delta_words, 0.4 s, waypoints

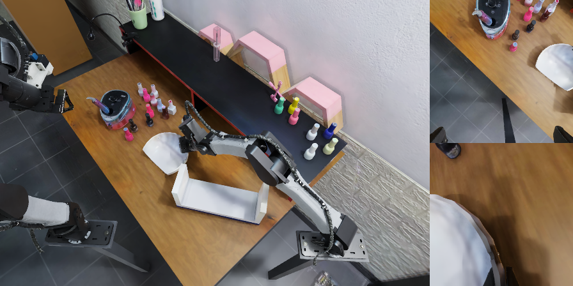R -119 911 578, -45 75 48, 88 28 38, 10. L -449 551 472, 5 90 44, 100 -1 -8, 93. Camera 965, 1 84 54, 100 -1 0

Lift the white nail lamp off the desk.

R left 1 up 89 near 23 tipnear 3 tipleft 2 close 10
